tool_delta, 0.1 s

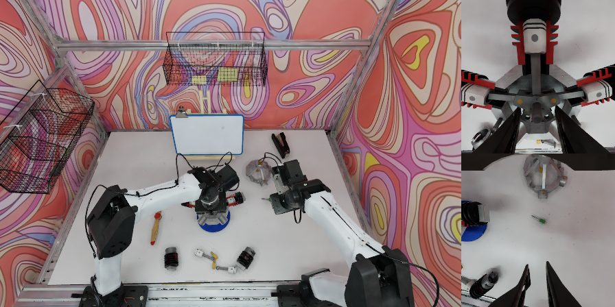R 174 754 394, -10 93 35, 96 0 28, 23. L -66 794 394, 0 98 19, 100 -1 4, 48. Camera 881, 0 77 64, 100 0 0

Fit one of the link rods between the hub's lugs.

R488477500502495487499 L500499489501500500508
